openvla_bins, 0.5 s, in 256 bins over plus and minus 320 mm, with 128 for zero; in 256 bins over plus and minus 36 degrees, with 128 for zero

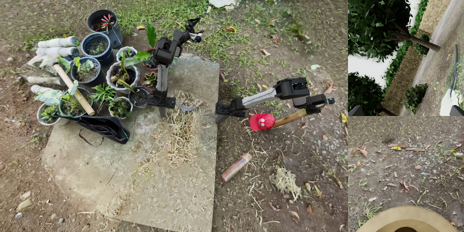R 974 -53 1088, 87 15 47, 0 95 -30, 53. L 172 -589 1040, 82 -57 -9, 37 42 83, 90. Camera 1578, 1 -28 -96

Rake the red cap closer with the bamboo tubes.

128 128 128 128 128 127 33 128 128 128 128 128 128 241
